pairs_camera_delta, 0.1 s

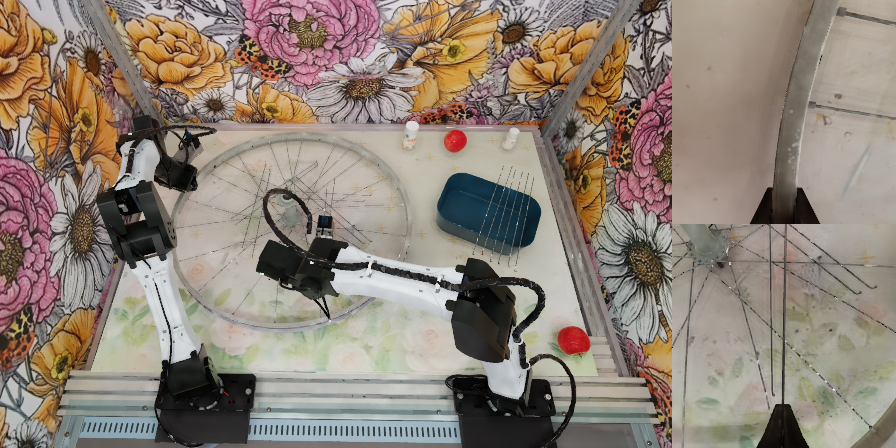R -28 99 868, 4 1 100, 100 9 -4, 1. L -389 -103 1102, 18 25 95, 93 27 -25, 13. Camera 928, -1 -51 -86

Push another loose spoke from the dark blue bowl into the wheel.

R: position x=+6 y=+4 z=+29 rotation rx=-2.1 ry=+1.9 rz=-2.9 grip=-1 | L: position x=+0 y=+0 z=+0 grip=-5
